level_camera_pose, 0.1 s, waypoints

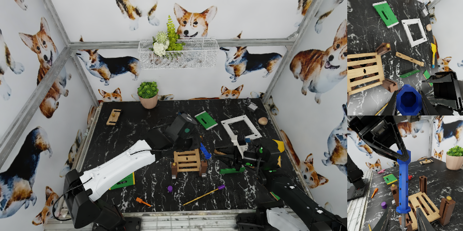R 176 670 360, -96 9 26, 28 15 95, 36. L 85 622 391, 55 69 47, 81 -57 -13, 28. Camera 891, -1 76 64, 100 1 0
R544668340404509526528515595036 L521656348555569547581443487028

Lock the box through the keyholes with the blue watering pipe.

R544668340404508525526515595036 L521655348555568548581444486000
